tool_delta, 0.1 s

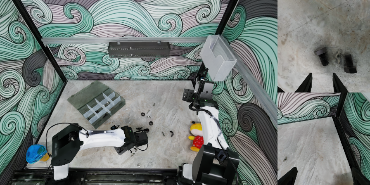R 320 621 506, 16 64 76, 98 0 -21, 92. L -106 811 282, -26 92 29, 77 1 64, 35. Camera 866, -1 76 64, 100 1 0

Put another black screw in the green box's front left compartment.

R500500500 L503502504499504500501
